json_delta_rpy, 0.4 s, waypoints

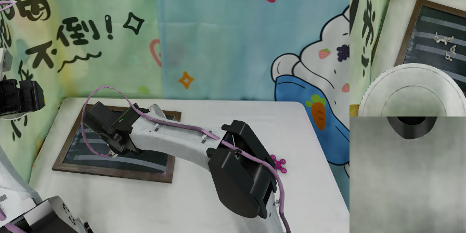R 329 122 164, 78 -12 -61, 56 57 61, 75. L 215 366 353, 57 14 -81, 27 -96 2, 78. Camera -118 -2 726, 65 5 -76, 7 -100 -1

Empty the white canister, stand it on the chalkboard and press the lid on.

{"right": {"position": {"x": -4.5, "y": 11.1, "z": -2.2}, "rotation": {"roll": 22.1, "pitch": 11.4, "yaw": 7.5}, "grip": 0.35}, "left": {"position": {"x": -0.2, "y": -0.1, "z": -0.2}, "rotation": {"roll": 0.0, "pitch": 0.1, "yaw": -0.1}, "grip": 0.71}}
